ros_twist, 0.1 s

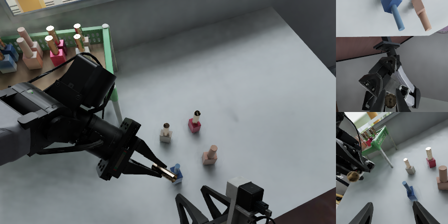R 125 -55 137, 87 44 -25, 29 -83 -47, 59. L 170 11 176, -33 -80 -50, 79 -52 32, 14. Camera 24 13 627, 49 -5 -87, -6 -100 3

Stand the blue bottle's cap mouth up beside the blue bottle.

right_twist: {linear: {x: -0.002, y: 0.094, z: 0.140}, angular: {x: 0.81, y: 0.27, z: 0.16}}
right_gripper: {position: 0.060}
left_twist: {linear: {x: -0.007, y: 0.007, z: -0.020}, angular: {x: 0.07, y: 0.07, z: 0.00}}
left_gripper: {position: 0.000}
